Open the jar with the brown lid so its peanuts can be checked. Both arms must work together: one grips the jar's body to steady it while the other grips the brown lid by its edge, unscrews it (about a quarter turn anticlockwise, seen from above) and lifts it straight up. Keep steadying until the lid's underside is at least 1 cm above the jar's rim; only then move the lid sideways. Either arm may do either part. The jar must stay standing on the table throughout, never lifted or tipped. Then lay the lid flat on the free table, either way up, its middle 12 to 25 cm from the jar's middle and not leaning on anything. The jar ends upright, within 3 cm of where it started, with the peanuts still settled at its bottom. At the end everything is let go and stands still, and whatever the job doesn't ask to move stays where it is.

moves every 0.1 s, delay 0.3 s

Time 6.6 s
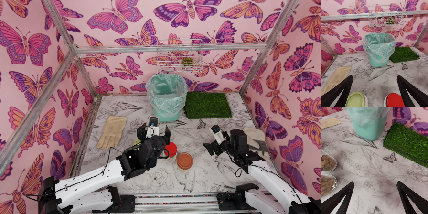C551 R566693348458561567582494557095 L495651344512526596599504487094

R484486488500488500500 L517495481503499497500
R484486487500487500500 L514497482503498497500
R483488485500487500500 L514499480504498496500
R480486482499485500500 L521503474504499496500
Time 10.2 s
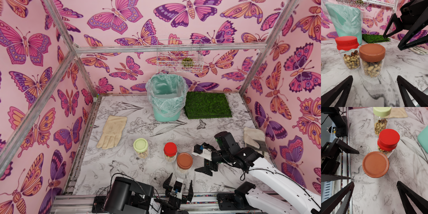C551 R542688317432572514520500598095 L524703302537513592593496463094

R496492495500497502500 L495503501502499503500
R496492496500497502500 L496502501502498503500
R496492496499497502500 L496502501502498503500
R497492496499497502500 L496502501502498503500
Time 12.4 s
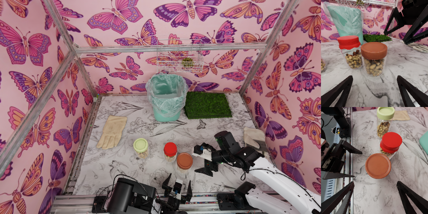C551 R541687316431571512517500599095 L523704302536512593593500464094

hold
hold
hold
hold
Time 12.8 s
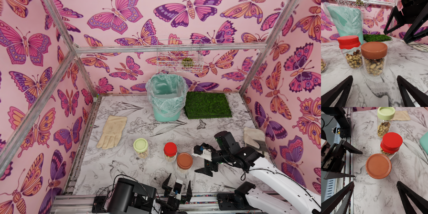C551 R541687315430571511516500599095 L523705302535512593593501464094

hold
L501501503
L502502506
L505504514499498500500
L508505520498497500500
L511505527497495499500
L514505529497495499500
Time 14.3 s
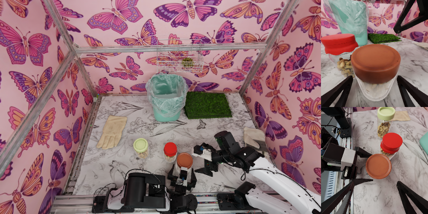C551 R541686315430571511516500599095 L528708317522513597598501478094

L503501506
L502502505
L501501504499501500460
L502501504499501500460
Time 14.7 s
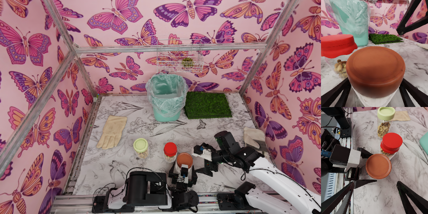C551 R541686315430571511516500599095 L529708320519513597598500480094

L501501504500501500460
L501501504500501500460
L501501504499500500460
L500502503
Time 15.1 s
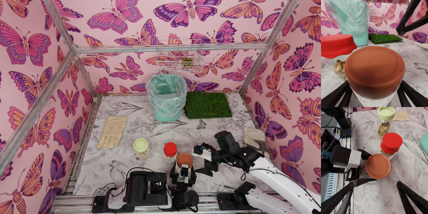C551 R541686315430571511516500599095 L529708320520513597598500480084

L500503502
L502502502499502499490
L503501501499504498490
L506501500499508498490
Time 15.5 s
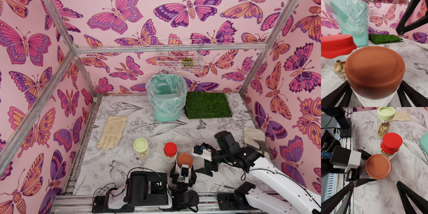C551 R541686315430571511516500599095 L529708320519512597598500481084

L507501499499512497490
R499501501 L509501498498515498490
R498502501500499499500 L510501498499517499490
R496507503499497498500 L511501498499518500490
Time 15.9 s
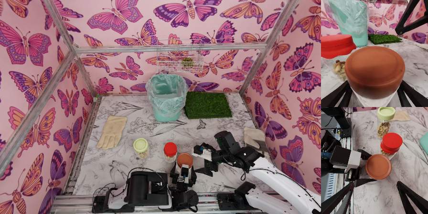C551 R541686315430571511516500599095 L529708320521512597598500479084

R495510505499495496500 L511502497499519500490
R496509505500495497500 L510501498499515500490
R495508505502495498500 L509502499499513500490
R495506505502495498500 L507502499499511500490
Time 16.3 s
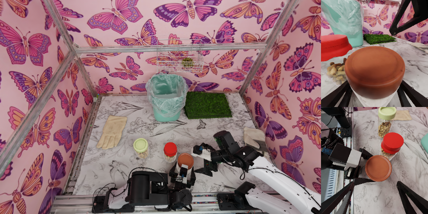C551 R540687316431572509515501599095 L530708319532512594595499468084

R494507506502495498500 L505503499499511500490
R495505506502496499500 L504503499499509500490
R496506505502496499500 L503503500499508500490
R496506506502495498500 L502504500499507501490
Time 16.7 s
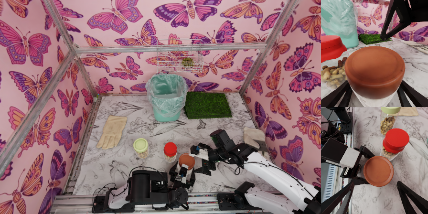C551 R539690316433574505510502599095 L531708319540513591592500460084

R496506505502496498500 L502504500499506501490
R496504504502497499500 L502505500499505501490
R497504503502498499500 L502506500499505501490
R498504503 L502506500499505501490
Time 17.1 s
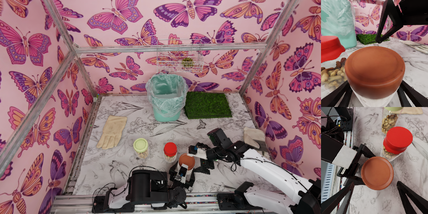C551 R538692317435576503507502600095 L532708319543513589590500457084

R499504503 L502506500499505501490
R500502504 L502506500499505501490
R500502504 L502506500499505501490
R500502504 L502506500499505502490
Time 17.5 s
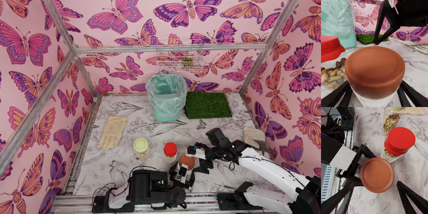C551 R537692317435576502504502600095 L532708319543512589590500456084

R500503503 L502506500499505502490
R501503503 L501506500499505502490
R501504503 L501506500499505502490
R501503503 L501506500499504502490
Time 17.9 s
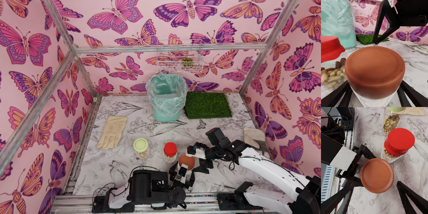C551 R537692318435576502504501600095 L532708319544512589590499456084

R501504503 L501506500499504502490
R501504503 L501506500499504502490
R501503503 L501506500499504502490
R501504503 L501506500499504502490
R501503503 L501506500499504502490
R501503503 L501506500499504502490
R501504503 L501506500499503502490
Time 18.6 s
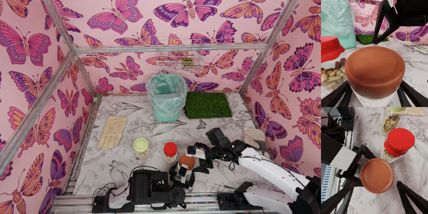C551 R537692318435576502504501600095 L532708319544512589590499456084

R501504503 L500506500499502502490
R501503503 L500506500
R501503503 L500506500
R501503503 L500505500
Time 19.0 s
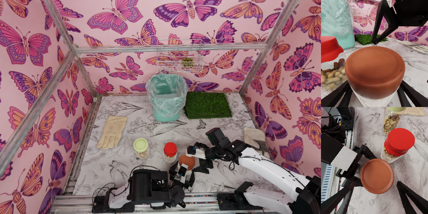C551 R537692318435576502504501600095 L532708319546512588589499454084

R501503503 L500505500
R501503503 L500506500
R501503503 L500506500
R501503503 L500505500
R501502502 L500506500
R501502502 L500505500
R501501501 L500506500
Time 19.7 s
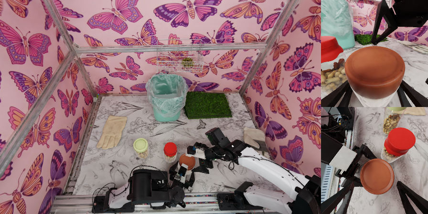C551 R537692318435576502504501600095 L532708319546512588589499454084

L500505500
R500504501500499499500 L500505500
R499505502 L500506500
R495509502500497498500 L500506500
R492511503500496497500 L500505500
R489511502500494497500 L500505500
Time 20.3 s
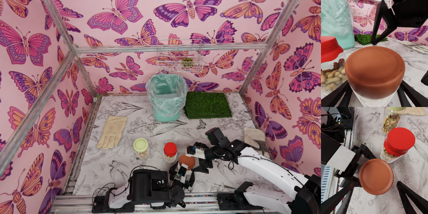C551 R537693318435576502503500600095 L532708319546512588589499454084

R489508502501493498500 L500506500
R490504502502494499500 L500506500
R491502501502494499500 L500505500
R493501500502496499500 L500506500
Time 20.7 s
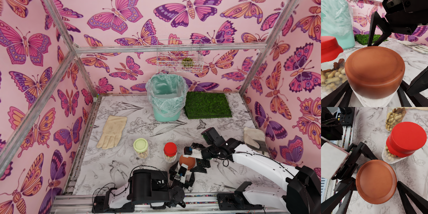C551 R534697319438578497499502600095 L532708319546512588589499454084

R495501499501497499500 L500506500
R498501499 L500505500
L500505500
R500501499500500500460 L500506500
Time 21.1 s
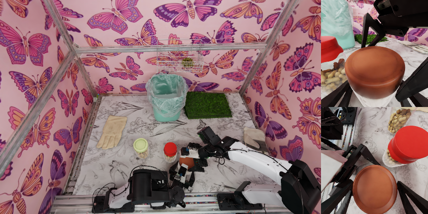C551 R532697319438579495493501600095 L532708319546512588589499454084

R500501499500500500460 L500506500
R500501500501500500460 L500506500
R500501500500500500460 L500506500
R500501500500500500460 L500506499
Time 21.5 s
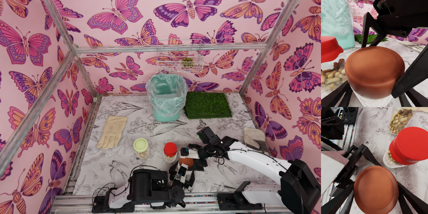C551 R531697319438579494492501600084 L532708319546512588589499454084

L500506499
L500506499
R500501499500498500490 L500506500
R501501497499496500490 L500505499
R501501496498491500490 L500505499
R501501494498487499490 L500505500
R502501492497481499490 L500506499
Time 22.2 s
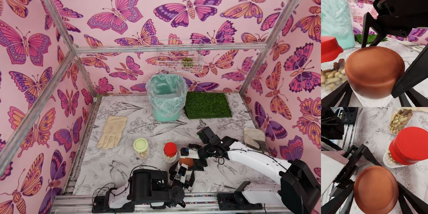C551 R531697319439579494492501600084 L532708319546512588589499454084

R503502491497477500490 L500506499500502503490
R503501490497475500490 L501506499500502503490
R504502489498474501490 L501506498500502504490
R504502489498474501490 L501506498500502504490
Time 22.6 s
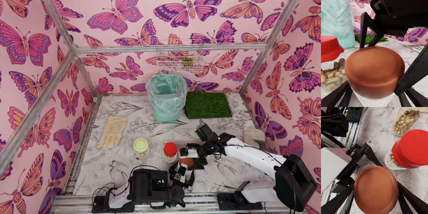C551 R531697319441579487481502598084 L532708319546512588589497454084

R505501489497473501490 L501506498500502504490
R505501490498473500490 L501506498500502504490
R506501490498473500490 L501506498499502504490
R506501490498473500490 L501506498499502504490
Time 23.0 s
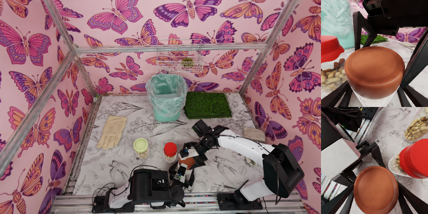C551 R531697319446579473458502591084 L532708319546511588589497454084

R506501491498473500490 L501506498499502504490
R505501493499476501490 L501506498500502504490
R505501494500478501490 L501506498500502504490
R504501496501483501490 L501506498499502504490
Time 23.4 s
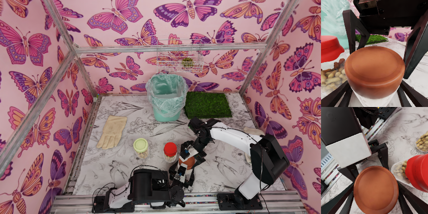C551 R531697319454579460437503577084 L532708319546511588589497454084

R502502498501487501490 L501506498499502504490
R501502498501492501490 L501506498499502504490
R501502498500495500490 L501506498499502503490
R501502498500496500490 L501506498499502503490
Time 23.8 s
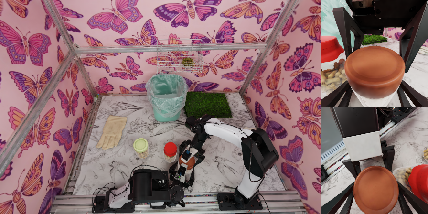C551 R531697319461578452423501564084 L532708319546511588589498454084

R501502498500497500490 L500506498499501503490
R501502498 L500506498499501503490
R501502498 L500506498499501503490
R501502498 L500506498499501503490
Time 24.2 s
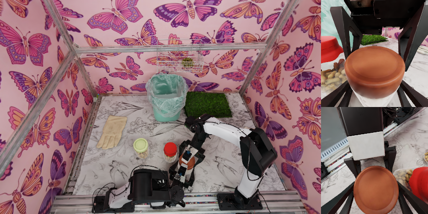C551 R532697319462578451421500561084 L532708319546511588589498454084

R501502498 L500506498499501503490
R501502498 L500505498499501503490
R500501499 L500505499499501503490
R500502499 L500506499499501503490
L500505498499501503490
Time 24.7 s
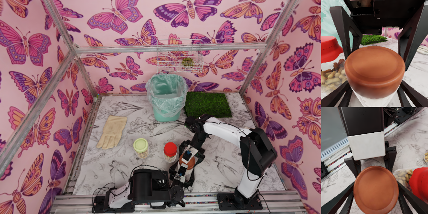C551 R532697319462578451421500561084 L532708319546511588589499454084

R500502499 L500506498499501503490
L500505499499501503490
R500502499 L500505499499501503490
L500506499499501503490
